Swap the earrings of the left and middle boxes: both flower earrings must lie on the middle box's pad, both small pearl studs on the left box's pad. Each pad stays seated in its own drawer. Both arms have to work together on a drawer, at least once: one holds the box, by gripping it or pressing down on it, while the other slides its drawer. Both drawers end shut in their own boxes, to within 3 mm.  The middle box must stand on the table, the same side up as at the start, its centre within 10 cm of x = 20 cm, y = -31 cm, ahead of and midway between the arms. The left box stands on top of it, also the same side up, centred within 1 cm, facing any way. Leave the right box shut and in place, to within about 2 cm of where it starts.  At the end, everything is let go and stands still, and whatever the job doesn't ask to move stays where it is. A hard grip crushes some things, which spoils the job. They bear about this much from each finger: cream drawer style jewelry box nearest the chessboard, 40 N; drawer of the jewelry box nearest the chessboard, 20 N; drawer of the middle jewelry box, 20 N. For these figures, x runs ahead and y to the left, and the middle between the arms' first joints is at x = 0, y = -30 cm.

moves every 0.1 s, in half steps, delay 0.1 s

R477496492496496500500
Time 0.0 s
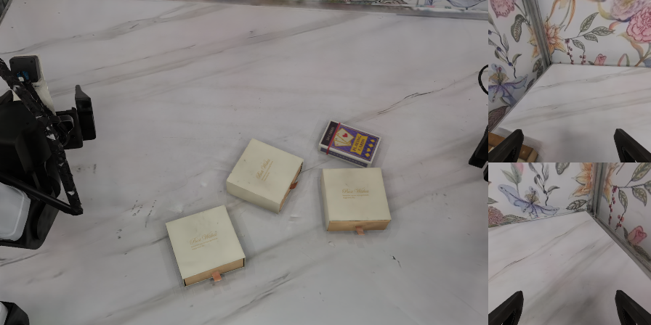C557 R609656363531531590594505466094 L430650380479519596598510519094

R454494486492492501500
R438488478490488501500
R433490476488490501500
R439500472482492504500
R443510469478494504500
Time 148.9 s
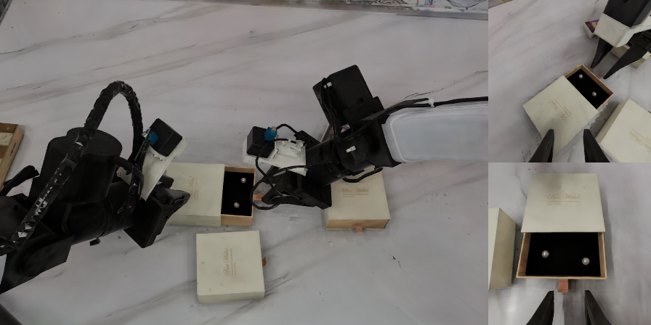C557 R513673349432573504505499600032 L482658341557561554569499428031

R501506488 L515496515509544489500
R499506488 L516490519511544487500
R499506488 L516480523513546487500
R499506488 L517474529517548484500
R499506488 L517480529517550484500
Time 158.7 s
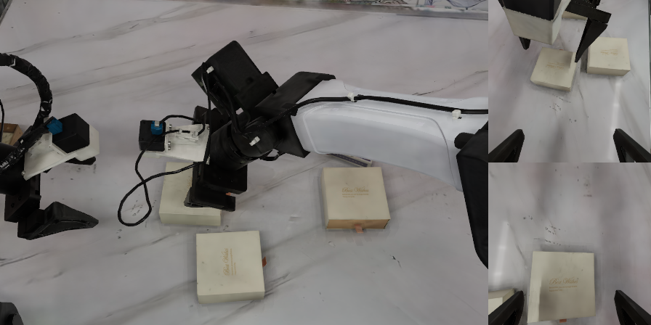C557 R486660349446583517502481598093 L455649335571569514517503402092

R501526492494502497500 L490498479492506503500
R501526492494502497500 L496498480492506501500
R501526492494502497500 L498498484492504501500
R501526492494502497500 L501498488492504501500
R501518494 L501498490492502499500
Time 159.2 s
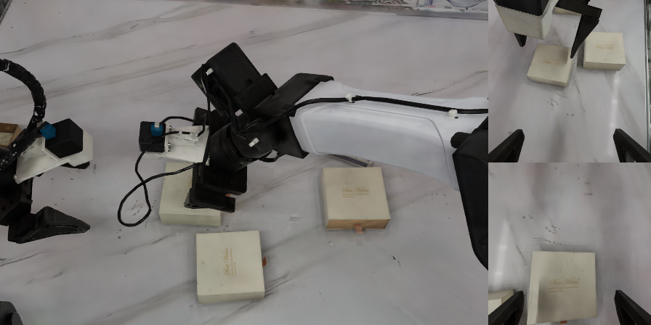C557 R486662349447583516502482598093 L453649334570570513515503401092

R500508496 L501498490492502499500
L501498488492502499500
L501498488492502499500
L501498488492500499500
L501498490492500499500
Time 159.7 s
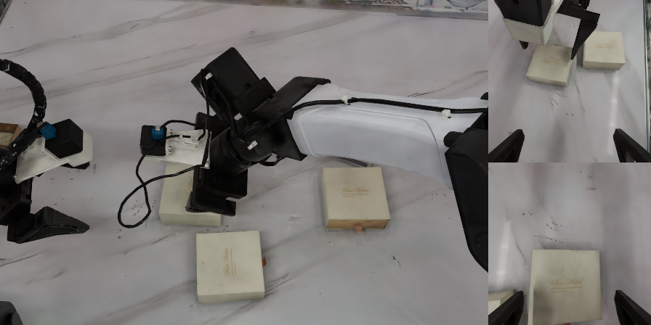C557 R486663349448584516503483599093 L453649334570570512514503401092

L501496490492500499500
L501498490492500499500
L501496490492500499500
L501496490492500499500
R498510496 L501498490492500499500
R495520494 L501498490492500499500
R498528496 L501498490492500499500
R498530496 L501498490492500499500
R496526498 L501498490492500499500
R494522501 L501498490494500499500
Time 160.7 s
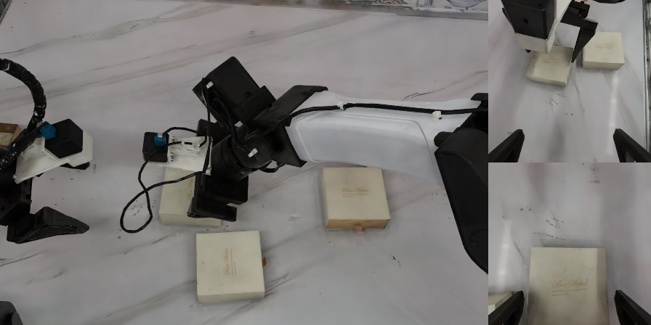C557 R487668348448584515503484599093 L453649333570570511514501401092

R494520501 L501498494
R496520500 L502498496
R496514502
R497508506
R497504508
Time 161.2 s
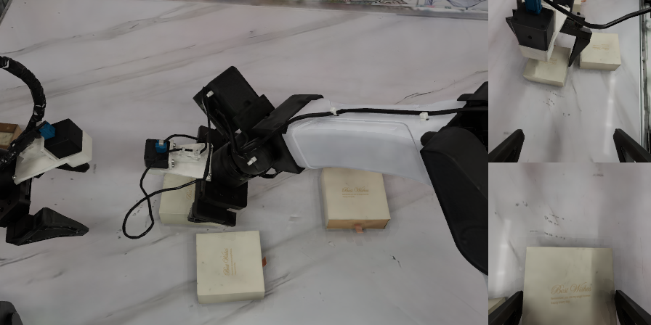C557 R486671349448584515503484599093 L453649333570570510514500401092

R497502510
R497502508492498501500
R495506507482498502500
R496508502472498501500
R502512498466498501500
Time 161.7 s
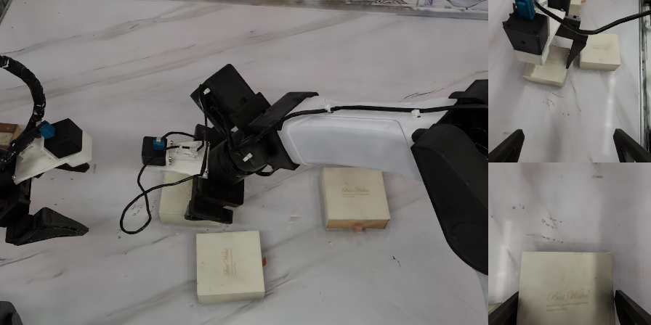C557 R485672350448584511503488599093 L453649332570570510514500401092

R505504493474498500500
R503496494482498502500
R501492492490498501500
R497490494492498501500
R498492496494498503500
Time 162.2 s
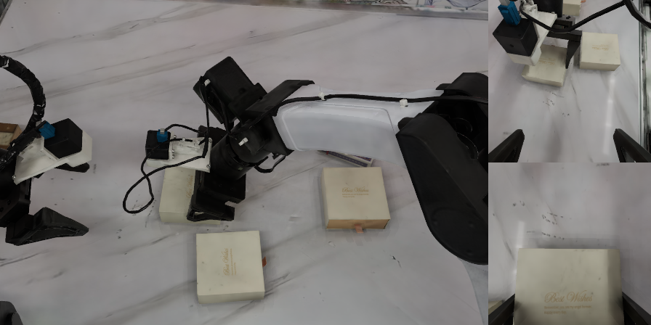C557 R486674350448585504503498600093 L453649332570570510514500401092

R498492496494498503500
R498492496
R498492496
R498492496
R498492496
R498492496
R498492498
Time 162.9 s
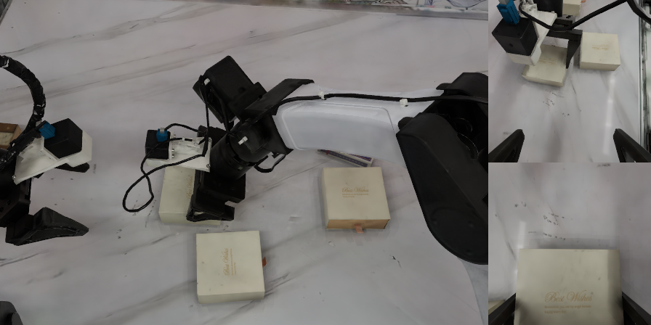C557 R486673349448585502503499600093 L453649332570570510514500401092

R498494498
R500498500
hold
hold
R500502500500500498495
R500500500500500498495
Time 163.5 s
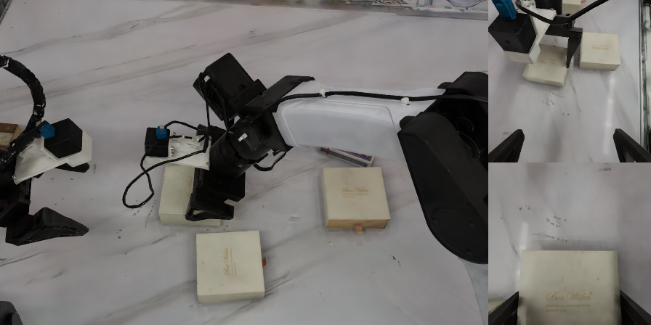C557 R485673349447585501503500600092 L453649332570570510514500401092

R502500500500500500495
R502502500500500500495
R502502500500500500495
R502466500500500500508
R502430500
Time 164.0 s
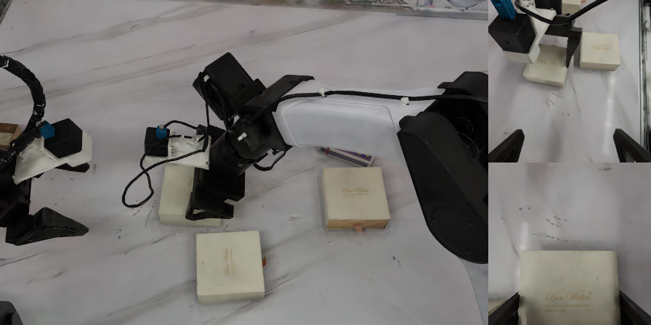C557 R485672349447585501503501600091 L453649332570570510514500401092

R502396498
R502372496
R517386468504510504500
R531406441504520504500
R531438443504518502500
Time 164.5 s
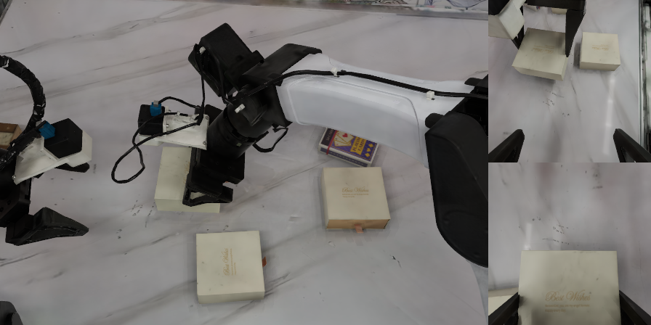C557 R488658347448585501507503600091 L453649332570570510514500401092

R528464439506522501500
R525480441508526501500
R529486443510526501500
R525472447513528505500
R520464454517530508500
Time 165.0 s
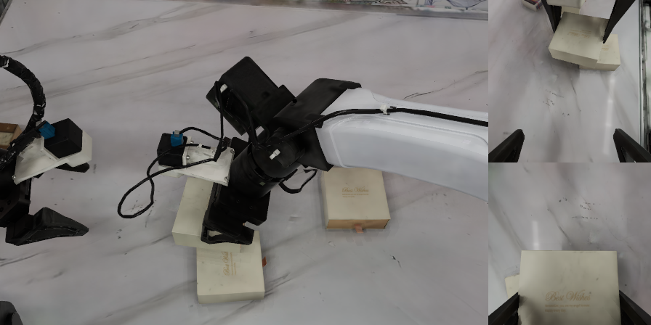C557 R495658331452588503518506598091 L453649332570570510514500401092

R524466452517532508500
R513470473515526509500
R511482485515524509500
R507492493515522509500
R511500487515518507500
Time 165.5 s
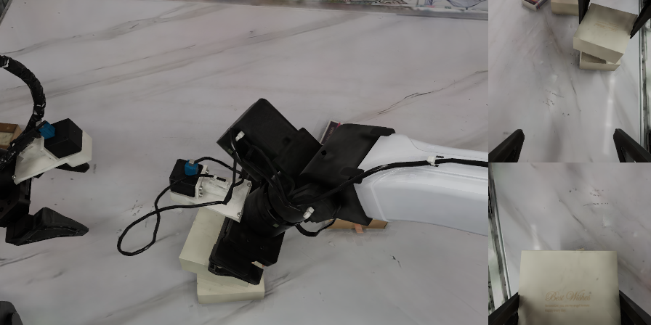C557 R500658321453588511531504595091 L453649332570570510514500401092

R505492489515514507500
R496488502515510511500
R493488513515508511500
R493492515515506511500
R493494515515504509500
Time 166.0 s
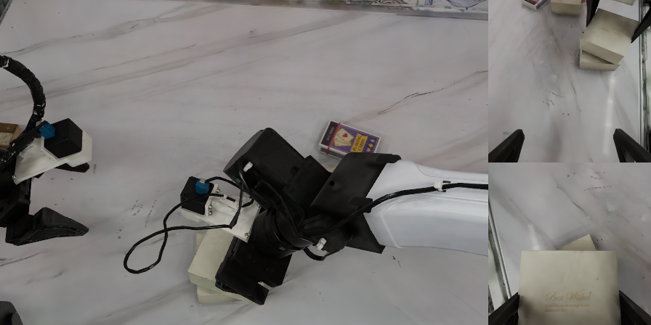C557 R501661318454588514535504594091 L453649332570570510514500401092

R493496515515504509500
R491498513513504507500
R493496513513504507500
R493494513513502505500
R495494511511502505500
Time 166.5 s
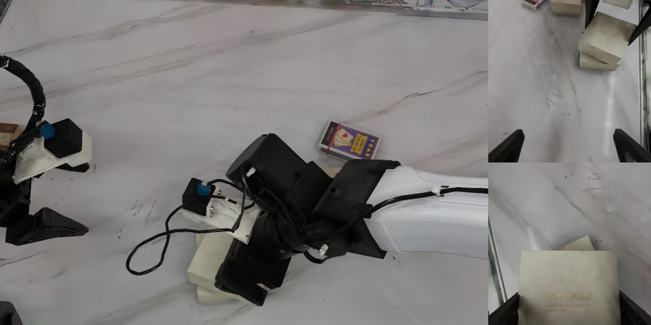C557 R501662318453587515536503593091 L453649332570570510514500401092

R495494511511502505500
R495494511510502503500
R497496508510502503500
R497494508510502503500
R497496508510502503500
R497496508510502503500
R497494508510502503500
R497496508510502503500
R497496508510502503500
R497494508510502503500
R497494508510502503500
R497498510510502503500
R499502510510502503500
R499506510510502503500
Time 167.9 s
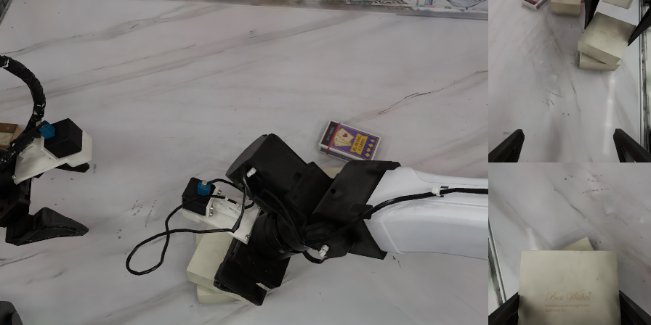C557 R501662319452586516536503593091 L453649332570570510514500401092

R499508512510502503500
R497504512510502503500
R499504510510502501500
R499502508508502501514
R501502510508502501500
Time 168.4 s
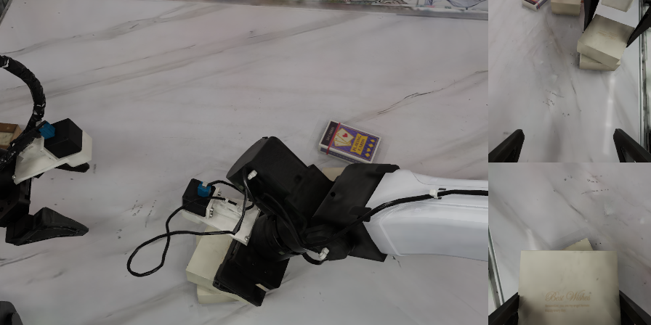C557 R500663319452586516536503593091 L453649332570570510514500401092

R501502510508502501500
R501502508508502501500
R501502506508502501500
R503502508508502499500
R501496508508502499500
R497488510508502499500
R495482513508502499500
R491474515508502499500
R493448515508502501500
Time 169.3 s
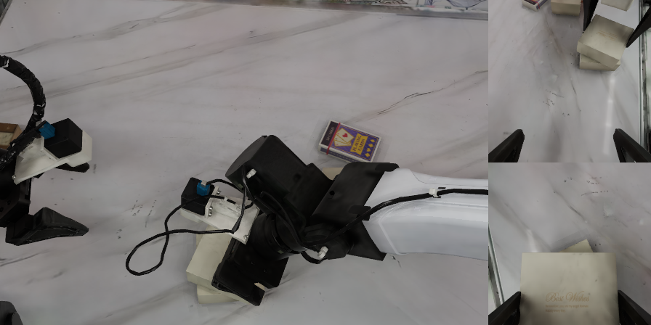C557 R500662319451586516536503593093 L453649332570570510514500401092

R495426513508502499500
R514412503508502501500
R531402493511502505500
R562428478511502509500
R575458469511500511500
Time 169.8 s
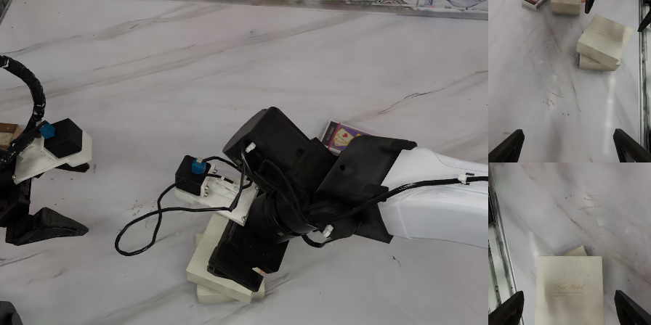C557 R501648319449584518536502593093 L453649332570570510514500401092

R585492466511500511500
R568508473509498507500
R548502481511496509500
R535492489513496511500
R533492489513496513500
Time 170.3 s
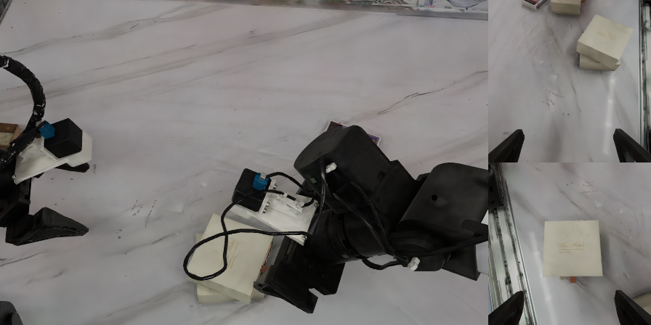C557 R515649312446582519537503593093 L453649332570570510514500401092

R529490491513498513500
R522490496513498511500
R516492498511498509500
R514494501511498509500
R514494499511498509500
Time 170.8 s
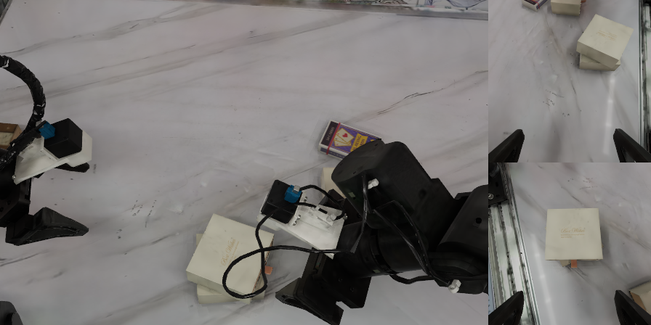C557 R520649310443579520537503593093 L453649332570570510514500401092

R516494498513498509500
R514492499513496509500
R508492503513498507500
R505492506511498505500
R501494506510498503500
